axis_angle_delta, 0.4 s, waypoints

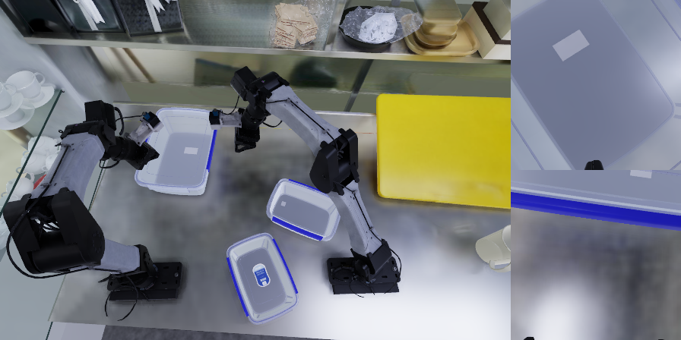R 380 45 143, -1 39 -92, 100 0 -1, 70. L 322 293 153, 36 -39 -85, -65 -76 7, 0. Camera -120 13 837, 49 -2 -87, -3 -100 1

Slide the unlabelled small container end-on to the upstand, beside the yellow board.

right position: -2.9 -10.2 1.7; rotation: -0.11 -0.01 0.99 12.3; gripper: 7.0
left position: -9.5 -12.3 -0.1; rotation: 0.18 -0.04 0.98 20.7
